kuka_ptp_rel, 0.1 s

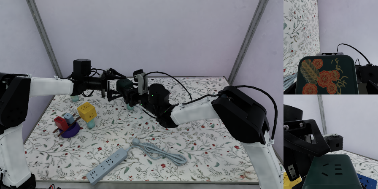R joints 52 127 81 49 4 8, 402 90 206, 67 74 6, 74 -66 -14, 58. L joints -18 112 75 14 70 -71, 399 105 214, 1 -99 -13, 4 -13 99, 93. Camera -162 1 650, 76 3 -65, 2 -100 -2

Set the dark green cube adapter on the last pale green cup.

R: GRIP(41.6)
L: PTP_REL {A1 0.04, A2 -0.06, A3 0.05, A4 -0.17, A5 -0.05, A6 0.07}
L: GRIP(93.8)
